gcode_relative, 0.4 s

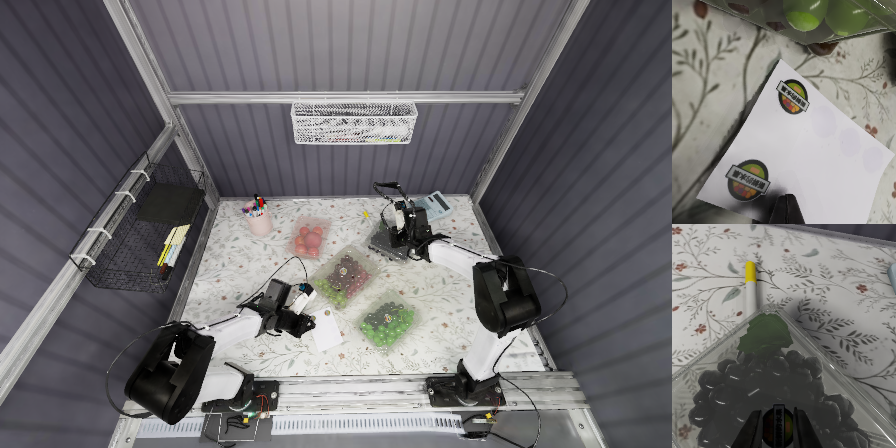R 479 -174 105, 73 17 -67, 23 -97 1, 19. L 184 120 15, 11 -64 -76, -53 -69 50, 0. Camera -118 47 879, 64 -1 -77, -2 -100 0

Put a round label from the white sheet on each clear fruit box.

T1 G91 G1 X0.5 Y0.5 Z0.2 A-0.1 B0.1 C-0.3 S6.9
T2 G91 G1 X0.0 Y0.1 Z0.1 A0.4 B0.0 C0.4 S0.0
